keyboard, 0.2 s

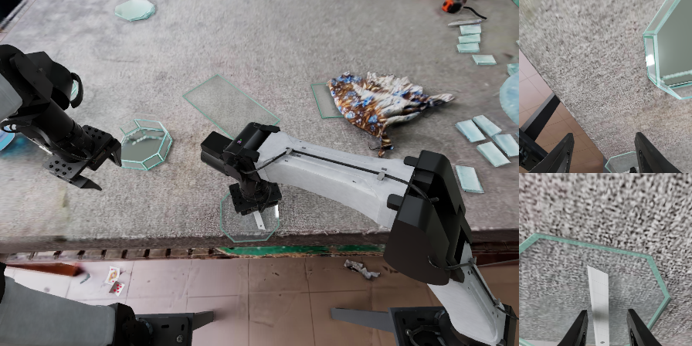R -1 546 207, 5 100 0, 95 -5 29, 38. L -318 436 235, 0 100 -1, 40 1 92, 60. Camera 563, 1 88 48, 100 -1 0

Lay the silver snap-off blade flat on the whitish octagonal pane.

R> d1 r23 s1 L> x1
